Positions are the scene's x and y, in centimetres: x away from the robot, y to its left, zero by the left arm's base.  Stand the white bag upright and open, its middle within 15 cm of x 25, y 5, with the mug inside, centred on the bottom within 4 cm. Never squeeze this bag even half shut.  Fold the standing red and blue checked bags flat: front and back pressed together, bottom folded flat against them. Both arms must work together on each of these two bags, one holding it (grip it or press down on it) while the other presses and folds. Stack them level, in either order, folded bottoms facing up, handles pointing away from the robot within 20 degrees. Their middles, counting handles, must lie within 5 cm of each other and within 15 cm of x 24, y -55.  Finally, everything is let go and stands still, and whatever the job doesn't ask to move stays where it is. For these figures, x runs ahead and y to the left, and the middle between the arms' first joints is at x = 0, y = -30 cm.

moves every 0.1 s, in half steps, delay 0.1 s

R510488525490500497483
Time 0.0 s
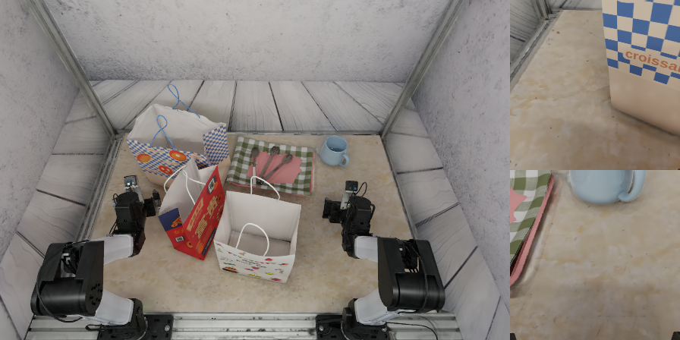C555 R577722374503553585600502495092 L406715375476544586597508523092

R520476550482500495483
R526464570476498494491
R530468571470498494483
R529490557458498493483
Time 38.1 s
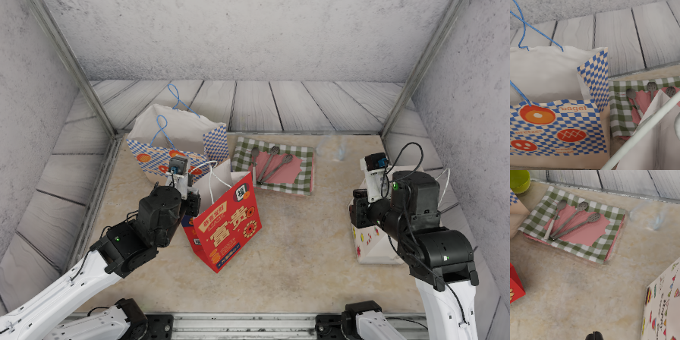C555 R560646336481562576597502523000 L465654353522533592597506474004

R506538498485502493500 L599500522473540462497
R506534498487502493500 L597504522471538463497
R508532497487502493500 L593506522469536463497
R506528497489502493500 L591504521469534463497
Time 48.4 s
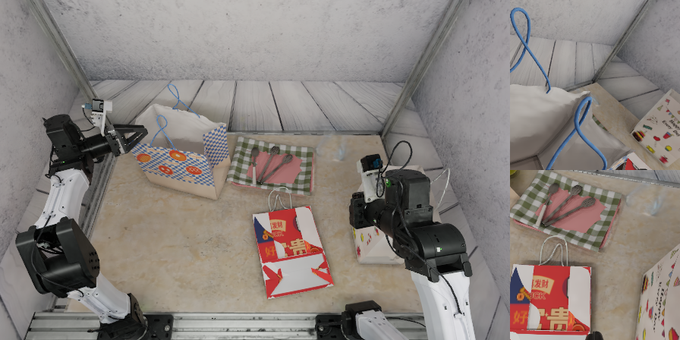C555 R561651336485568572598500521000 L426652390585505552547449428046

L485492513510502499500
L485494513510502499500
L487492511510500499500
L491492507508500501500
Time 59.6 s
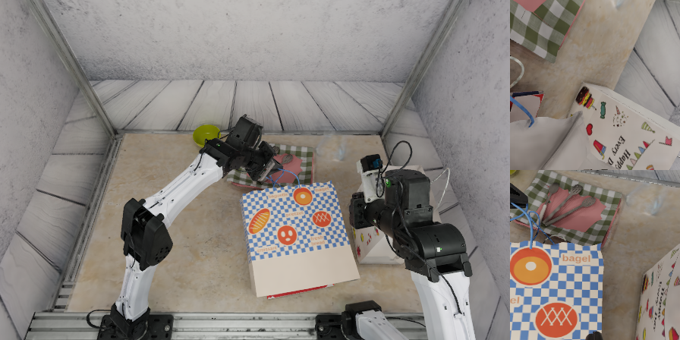C555 R561651336485568572598500521000 L523682379571566525554426541003

L500602522476498500498
L498596520478498502498
L499582518480500500498
L500572520482500501498
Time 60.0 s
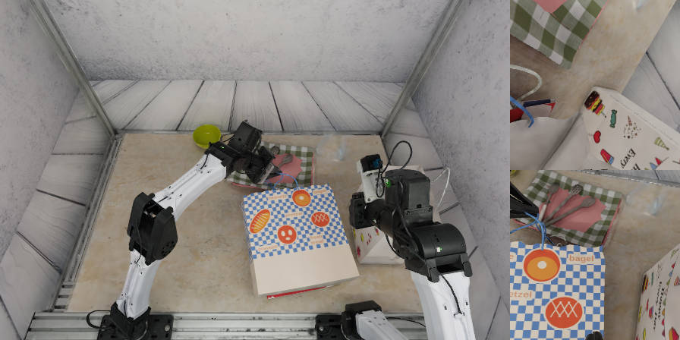C555 R561651336485568572598500521000 L523693382572567519553430548003

L499558516486500501538
L497544514490498503538
L499532510494498502525
L499530512
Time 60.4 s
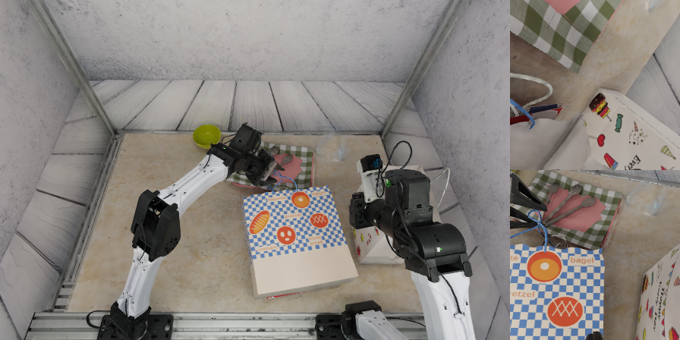C555 R561651336485568572598500521000 L523696382572567516552432551040

L497530510
L495532508494500503500
L472500498498502504500
L451464490502506500500
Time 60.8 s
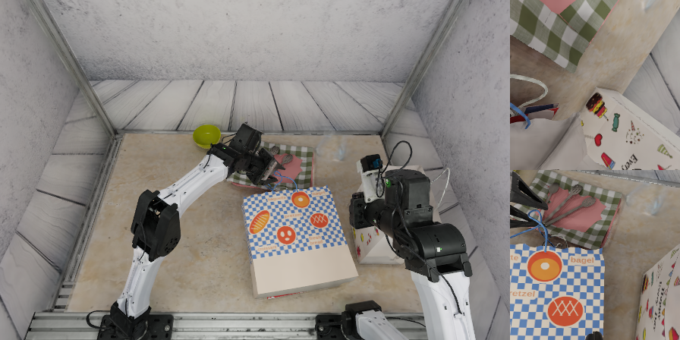C555 R561651336485568572598500521000 L524696382573566516551431551040

L422464494508508495494
L404464502515508489494
L425476508517506489500
L435500515519508488500
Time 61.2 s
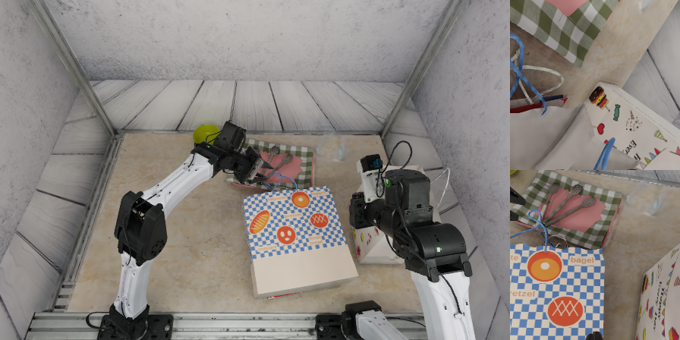C555 R561651336485568572598500521000 L512691382575564517549429550035

L439520515519508488500
L431530510517510485500
L430532516517508485500
L434534521521508484500
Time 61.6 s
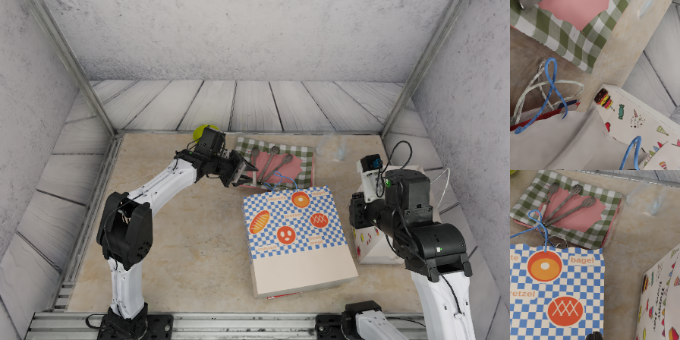C555 R561651336485568572598500521000 L501696382579559519546424547035

L453528514519508486500
L483542509517510487500
L507546509517512489500
L517554509515512489500
